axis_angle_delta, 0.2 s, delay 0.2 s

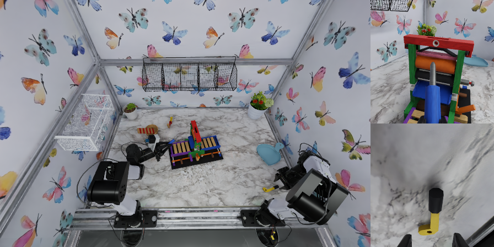R 143 -418 59, -4 17 -98, -94 -34 -2, 38. L 311 150 181, 45 -89 2, -89 -45 6, 12. Camera -117 68 881, 63 0 -78, -1 -100 0

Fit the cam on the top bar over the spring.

right position: -0.7 0.7 -0.3; rotation: 0.52 0.82 0.23 2.0; gripper: 3.8
left position: 0.0 0.0 0.0; gripper: 0.0
